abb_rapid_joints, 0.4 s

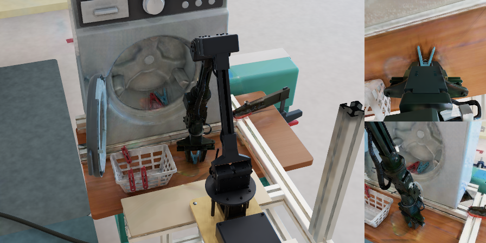R joints -2 27 42 -4 15 14, 261 -10 15, 8 -1 -100, -21 -98 0, 24. Camera -645 296 915, 74 -22 -63, -29 -96 0
MoveAbsJ [-1.8,27.2,41.6,-3.7,15.4,14.1], vmax, fine, tool0;
g_MoveTo 24.2;

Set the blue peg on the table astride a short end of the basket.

MoveAbsJ [-1.6,27.7,41.4,-4.4,14.5,14.4], vmax, fine, tool0;
g_MoveTo 5.2;
